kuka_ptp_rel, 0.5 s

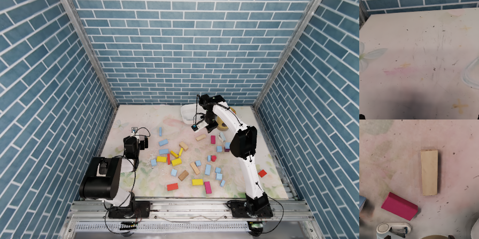R joints 23 137 136 -88 0 -93, 427 -118 126, 2 0 -100, 89 46 2, 47. L joints -1 87 21 43 -9 3, 381 320 97, 91 13 -40, 9 -99 -11, 94. Camera -122 62 884, 64 -1 -77, 0 -100 1

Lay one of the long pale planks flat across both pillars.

R: PTP_REL {A1 0.47, A2 2.19, A3 -0.29, A4 1.67, A5 0.00, A6 -1.90}
R: GRIP(47.4)
